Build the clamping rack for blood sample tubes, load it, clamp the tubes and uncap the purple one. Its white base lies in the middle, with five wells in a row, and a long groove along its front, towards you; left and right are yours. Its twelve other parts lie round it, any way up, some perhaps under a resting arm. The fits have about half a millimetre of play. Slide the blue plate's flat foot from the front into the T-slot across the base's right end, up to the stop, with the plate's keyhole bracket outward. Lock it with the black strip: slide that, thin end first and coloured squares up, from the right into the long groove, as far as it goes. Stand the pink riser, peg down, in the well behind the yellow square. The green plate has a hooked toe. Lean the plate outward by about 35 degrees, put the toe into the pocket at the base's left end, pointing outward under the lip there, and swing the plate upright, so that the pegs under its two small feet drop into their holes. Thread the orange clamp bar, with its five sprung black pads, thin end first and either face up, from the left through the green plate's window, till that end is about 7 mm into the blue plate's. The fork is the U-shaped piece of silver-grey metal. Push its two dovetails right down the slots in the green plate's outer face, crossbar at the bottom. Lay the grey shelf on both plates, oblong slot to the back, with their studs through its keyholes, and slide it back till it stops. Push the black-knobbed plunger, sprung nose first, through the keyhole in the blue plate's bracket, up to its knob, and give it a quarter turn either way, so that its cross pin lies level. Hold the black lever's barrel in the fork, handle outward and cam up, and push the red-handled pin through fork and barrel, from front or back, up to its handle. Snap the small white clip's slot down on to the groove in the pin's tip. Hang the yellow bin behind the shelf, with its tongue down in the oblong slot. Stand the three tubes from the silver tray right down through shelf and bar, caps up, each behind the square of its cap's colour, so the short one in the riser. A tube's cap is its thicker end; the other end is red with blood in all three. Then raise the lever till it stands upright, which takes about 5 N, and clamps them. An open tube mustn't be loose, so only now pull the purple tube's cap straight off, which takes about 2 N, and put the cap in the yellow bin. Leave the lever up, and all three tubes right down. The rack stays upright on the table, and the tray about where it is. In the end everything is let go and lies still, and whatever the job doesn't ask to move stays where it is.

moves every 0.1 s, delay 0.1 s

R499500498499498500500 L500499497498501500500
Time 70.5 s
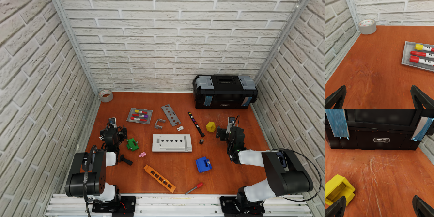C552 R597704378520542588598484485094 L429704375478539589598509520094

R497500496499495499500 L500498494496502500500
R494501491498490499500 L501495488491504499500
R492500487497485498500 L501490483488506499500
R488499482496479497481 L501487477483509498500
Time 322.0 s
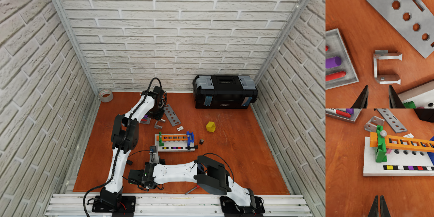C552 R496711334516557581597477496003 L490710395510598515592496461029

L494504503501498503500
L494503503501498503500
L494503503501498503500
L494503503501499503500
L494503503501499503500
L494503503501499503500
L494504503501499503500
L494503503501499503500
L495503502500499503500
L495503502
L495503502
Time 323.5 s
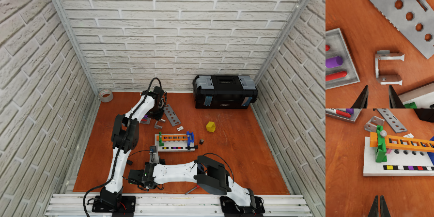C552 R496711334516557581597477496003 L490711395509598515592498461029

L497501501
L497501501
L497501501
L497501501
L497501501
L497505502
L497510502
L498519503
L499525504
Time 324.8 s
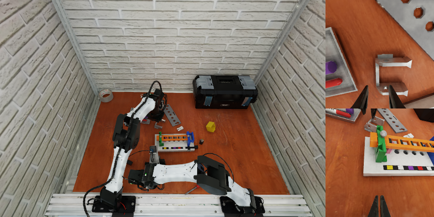C552 R496711334516557581597477496003 L490717396508599515592498461029

L499517503
L499516502
L499516502
L499517501
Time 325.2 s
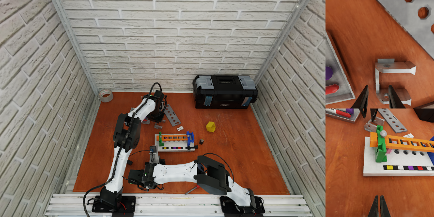C552 R496711334516557581597477496003 L490720396508598515592498461029

L499517501499499502500
L498515500
L498511499
L499506500
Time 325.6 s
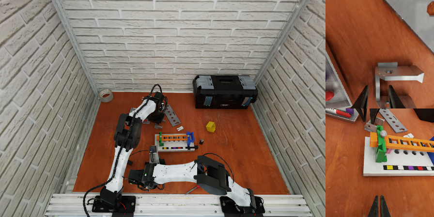C552 R496711334516557581597477496003 L490723396507599514592499461029

L500503501
L500503501
L500503501
L500503501
L500503501
L500503501
L500503500
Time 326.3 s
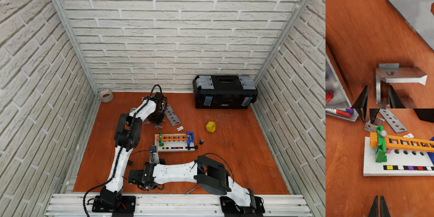C552 R496711334516557581597477496003 L490724397507599515592499462029

L500503499
L500503498
L500503497
L500503497
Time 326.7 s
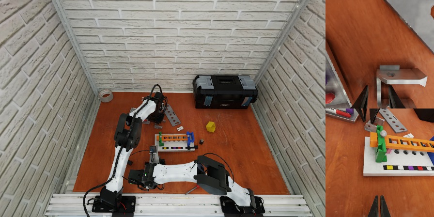C552 R496711334516557581597477496003 L490724397507599515593500462029

L500503497
L500502498
L499502498
L499502498
L499502498
L499502498
L499502498
L499502498
L500502499
L500501499
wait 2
L500500500500500500471
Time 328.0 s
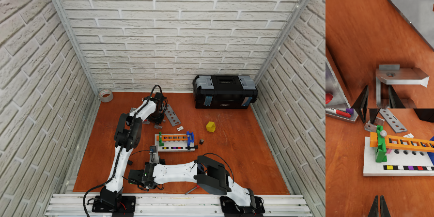C552 R496711334516557581597477496003 L490724397506599515593500462029

L500500500500500500471
L500500500500500500489
L500500500500500500495
L500500500500500500495
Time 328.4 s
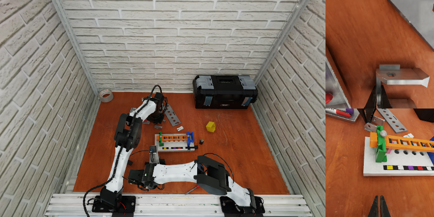C552 R496711334516557581597477496003 L490724397506599515593500462005

L500500500500500500495
L500498500
L500495500
L500488499
L500481499
L500472498
L500463499
L500453496502498499495
L499446491502497499495
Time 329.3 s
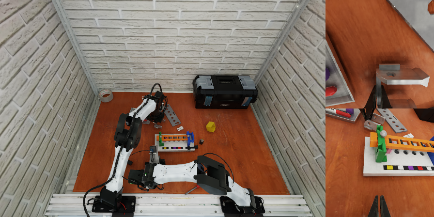C552 R496711334516557581597477496003 L489721396506599513593500462005

L497436481502494499495
L496422475503491498495
L498430481505493498495
L495433472505489498495
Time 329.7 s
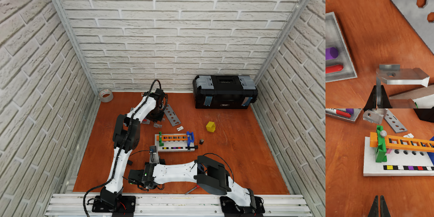C552 R496711334516557581597477496003 L489711391504599511594500467005

L493441463504486498495
L490454452502483499495
L489462450502482498495
L491472459503484498495
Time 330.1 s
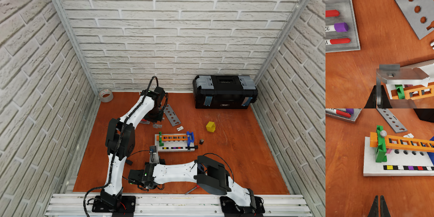C552 R496711334516557581597477496003 L487698380502599512598500478005

L492486467504484498495
L494496474505486498495
L495500478506487498495
L498494488507490497495
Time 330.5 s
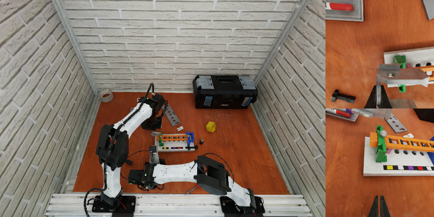C552 R496711334516557581597477496003 L485699366499600510600502492006

L500492496508492497495
L501492499508494497495
L500494498507495497495
L499493498506496497495
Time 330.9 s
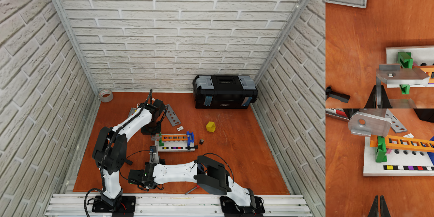C552 R496711334516557581597477496003 L484703362498599511600502499006

L500491500507497497495
L500489501507497497495
L501489501507498498495
L501490501506498498495
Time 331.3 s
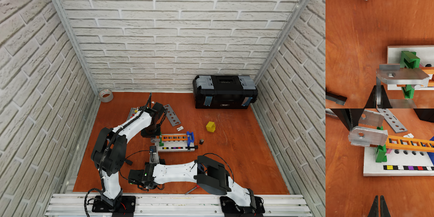C552 R496711334516557581597477496003 L484706361498599511600502502006

L500490502506499498495
L500488502505499498495
L500485503505499498495
L500485503505499498495
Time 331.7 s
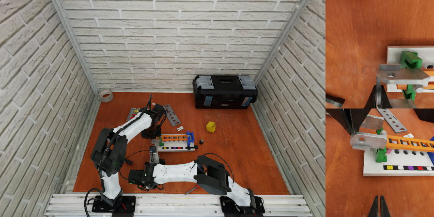C552 R496711334516557581597477496003 L484707360498599512600501502005

L499485502505499498495
L499485502505500498495
L499485502505500498495
L499485502504500498495
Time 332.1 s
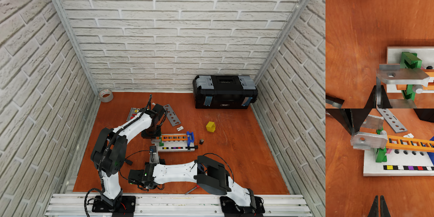C552 R496711334516557581597477496003 L484708360499599513600501503005

L499485502504500499495
L499485502504500499495
L499485502504500499495
L499485502504500499495
L499485502504500499495
L499485501504500498495
L499488501503500499495
L499493500
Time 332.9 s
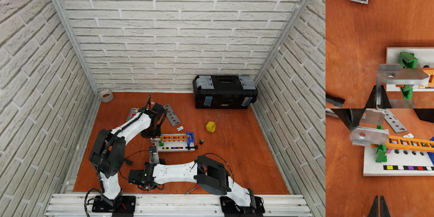C552 R496711334516557581597477496003 L484705361500599516600500503006

hold
hold
hold
L500502500
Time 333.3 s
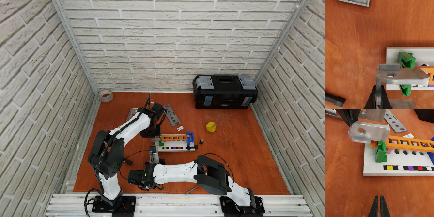C552 R496711334516557581597477496003 L484704361500599517600500503005

L500504501
L501507501
L501509501
L501509501
L500509501
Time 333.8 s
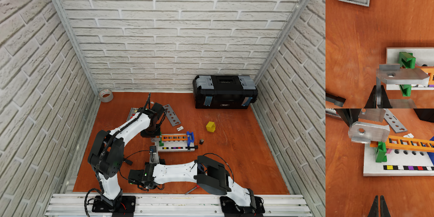C552 R496711334516557581597477496003 L484704361500599517600500503006

L501508501
L500507501
L500507501
L500507500
L500507500
L500507500
L500507500
L500507500
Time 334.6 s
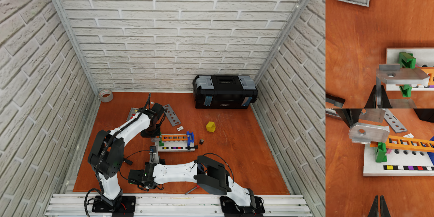C552 R496711334516557581597477496003 L484704361500599517600500503006

L500506501
L501505501
L501504501
L500504500
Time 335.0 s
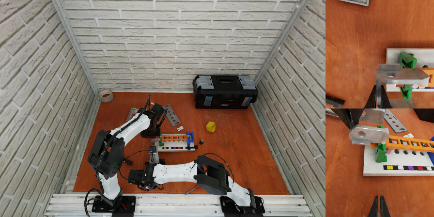C552 R496711334516557581597477496003 L484705361500598517600499503005

L500504500
L500504500
L500504500
L500504500
L500504500
L500504500
L500504500
L500504500
L500504500
L500503500
hold
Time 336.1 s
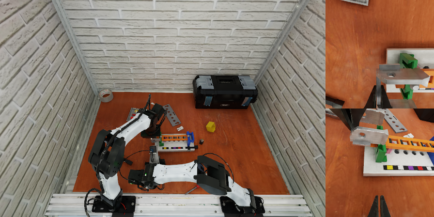C552 R496711334516557581597477496003 L484706361500599517600500503005

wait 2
L500502500
L499505500
L500505500
L500503500
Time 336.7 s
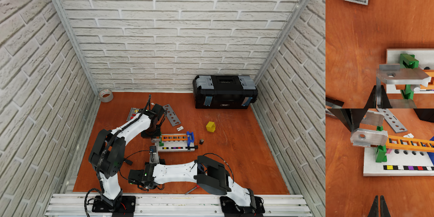C552 R496711334516557581597477496003 L484707361500599517600500503005

hold
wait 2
L500502500
L500504500
L500504500
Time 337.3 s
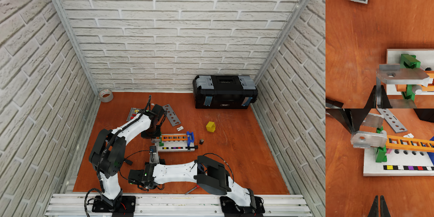C552 R496711334516557581597477496003 L484708361500599517600500503005

L500503500
hold
hold
hold
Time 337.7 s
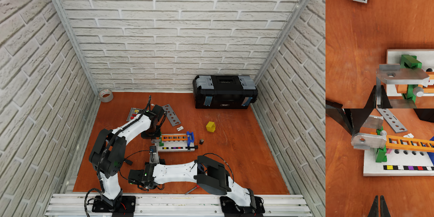C552 R496711334516557581597477496003 L484708361500599517600500503006

hold
L499502500
L499504500499500499495
L499503500
L500502500
hold
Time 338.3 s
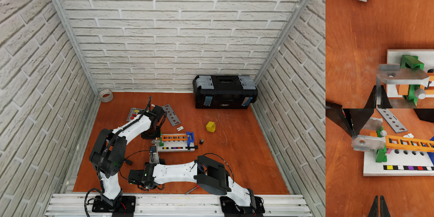C552 R496711334516557581597477496003 L484709361500599517600500503005

hold
L501501499
L501502499
L500504498499500500495
L500505498
L500506498
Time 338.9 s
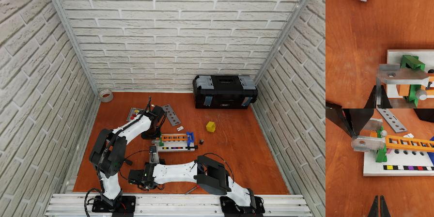C552 R496711334516557581597477496003 L484710361500599517600500503005

L499506498
L499505498
L499502498
L500501498
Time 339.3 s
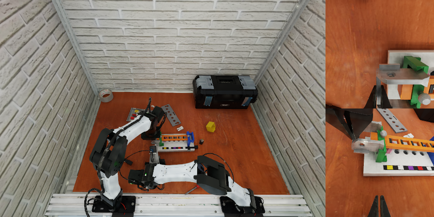C552 R496711334516557581597477496003 L484711361499599517600500503005

L500501498
L500501498
L500501498
L500500498
L500500498
L500500498
L500500498
L500500498
L500500497
L500500498
L500500498
L499500498
L499500498
L499500498
L500500498
L499500498
L499500498
L499500498
L499500498
L499500498
hold
L499501498498500501495
L499503498
L499505498
L499508497
L498510497498500501495
L498511496497500501495
L497512495497500502495
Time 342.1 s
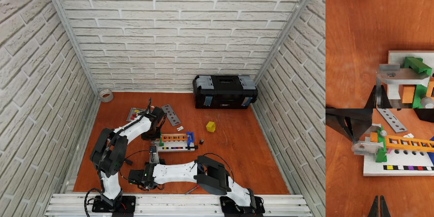C552 R496711334516557581597477496003 L484712361499599517600500503005

L497512494496500502495
L497511494497500502495
L497510494496500502495
L497509494496500502495
